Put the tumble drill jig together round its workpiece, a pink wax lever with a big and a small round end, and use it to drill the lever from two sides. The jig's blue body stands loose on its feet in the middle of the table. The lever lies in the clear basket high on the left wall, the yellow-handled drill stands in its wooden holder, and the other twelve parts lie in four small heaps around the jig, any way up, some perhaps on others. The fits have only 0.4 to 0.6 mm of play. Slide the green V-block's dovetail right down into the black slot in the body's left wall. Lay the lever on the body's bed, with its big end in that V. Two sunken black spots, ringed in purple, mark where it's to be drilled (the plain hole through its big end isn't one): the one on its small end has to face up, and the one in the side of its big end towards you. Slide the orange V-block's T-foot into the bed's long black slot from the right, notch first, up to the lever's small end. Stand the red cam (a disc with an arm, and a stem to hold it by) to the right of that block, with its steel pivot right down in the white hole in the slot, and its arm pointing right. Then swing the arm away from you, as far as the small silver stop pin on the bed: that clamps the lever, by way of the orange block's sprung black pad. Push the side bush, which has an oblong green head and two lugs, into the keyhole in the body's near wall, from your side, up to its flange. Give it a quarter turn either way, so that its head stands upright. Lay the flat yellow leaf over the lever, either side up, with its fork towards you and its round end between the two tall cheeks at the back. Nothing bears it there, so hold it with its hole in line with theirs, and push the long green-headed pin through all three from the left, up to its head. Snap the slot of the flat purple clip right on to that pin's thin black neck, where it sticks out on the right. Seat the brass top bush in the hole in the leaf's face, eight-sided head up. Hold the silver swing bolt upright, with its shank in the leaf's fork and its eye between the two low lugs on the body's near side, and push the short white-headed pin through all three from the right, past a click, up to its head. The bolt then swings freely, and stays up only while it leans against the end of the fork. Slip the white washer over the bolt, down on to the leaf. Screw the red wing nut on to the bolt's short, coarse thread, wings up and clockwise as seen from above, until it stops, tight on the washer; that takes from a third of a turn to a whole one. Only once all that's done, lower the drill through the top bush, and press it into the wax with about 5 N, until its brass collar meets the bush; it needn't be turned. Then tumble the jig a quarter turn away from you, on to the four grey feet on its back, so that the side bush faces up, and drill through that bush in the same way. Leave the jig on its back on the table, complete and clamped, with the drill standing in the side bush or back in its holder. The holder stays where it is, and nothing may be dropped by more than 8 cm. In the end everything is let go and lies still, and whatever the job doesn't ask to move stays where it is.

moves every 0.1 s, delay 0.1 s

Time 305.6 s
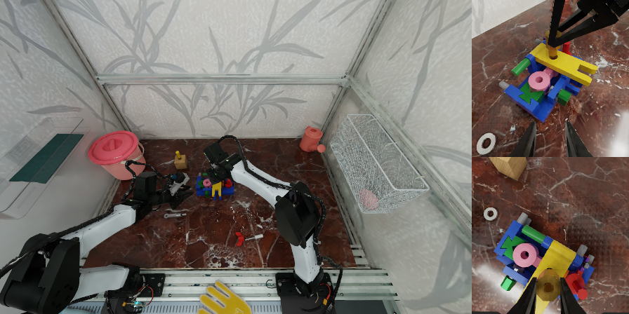C551 R478674363471583548585500552024 L456674344570551550559499419027

R501504499
R500503500
R500503500
R500503500
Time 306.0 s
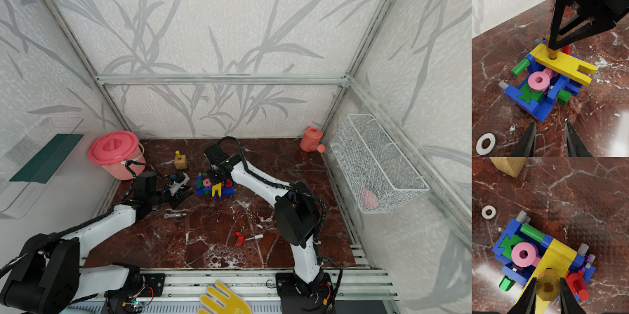C551 R478675362471583548585500552024 L456674344570550550559499419027

R500505500
R500506500
R500508500
R500509500
